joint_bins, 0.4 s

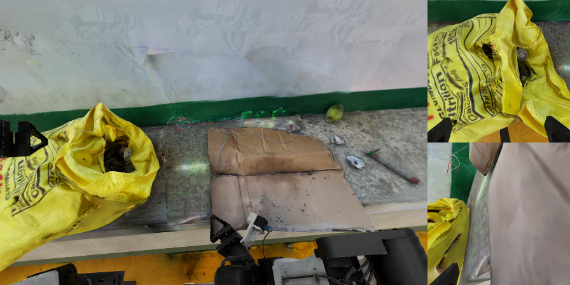R joints 89 112 33 34 56 112, 143 -20 21, 83 38 -40, -22 -43 -88, 83. L joints 13 77 99 -84 7 10, 273 401 317, 48 -1 -88, 0 -100 1, 95. Camera 4 -2 692, 54 -2 -84, -6 -100 -2

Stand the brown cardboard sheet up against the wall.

141 131 139 105 167 133 121 128 128 128 128 128 128 255
